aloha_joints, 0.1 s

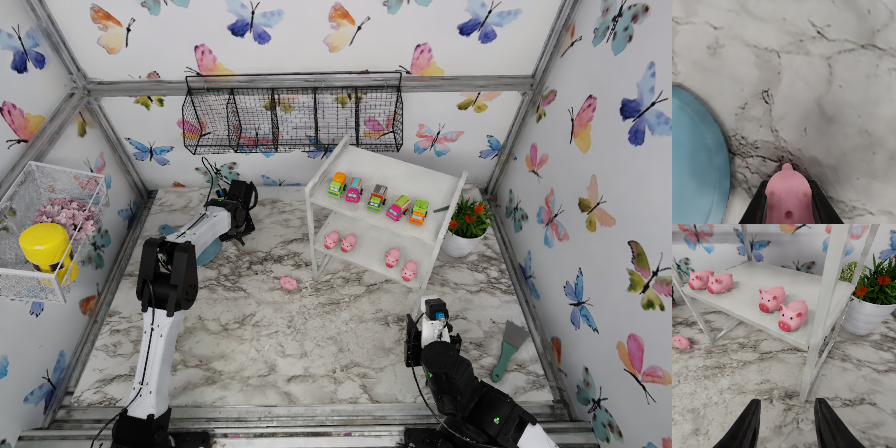R joints 47 16 21 -31 37 16, 204 -236 186, 93 9 -35, 10 -99 1, 38. L joints -13 145 120 -40 -20 -34, 577 241 15, 46 25 -85, 44 -90 -3, 24. Camera -122 -61 893, 63 -1 -77, -1 -100 0
[-0.219, 2.539, 2.103, -0.705, -0.349, -0.593, 0.27, 0.818, 0.278, 0.365, -0.533, 0.650, 0.274, 0.43]

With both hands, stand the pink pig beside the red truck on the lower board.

[-0.242, 2.448, 2.084, -0.797, -0.368, -0.644, 0.23, 0.818, 0.278, 0.365, -0.533, 0.650, 0.274, 0.43]
